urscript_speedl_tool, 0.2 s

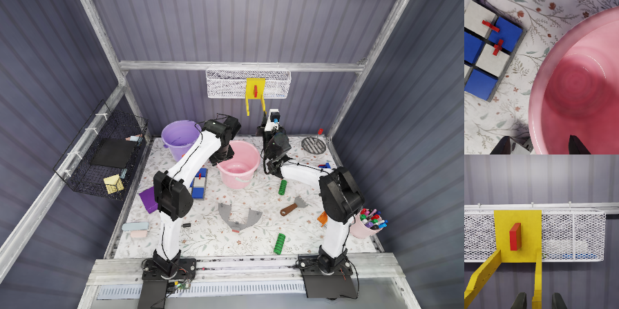R 154 511 655, -3 -32 95, 100 2 4, 21. L -53 654 518, -11 95 29, 88 -5 47, 47. Camera 878, 1 76 64, 100 -1 0

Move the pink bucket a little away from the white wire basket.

speedl(in_tool([-0.001, 0.002, 0.001, 0.00, 0.00, 0.00]), a=5) # right
rq_move(198) # right
speedl(in_tool([-0.008, 0.012, 0.020, 0.05, -0.05, -0.06]), a=5) # left
rq_move(127) # left
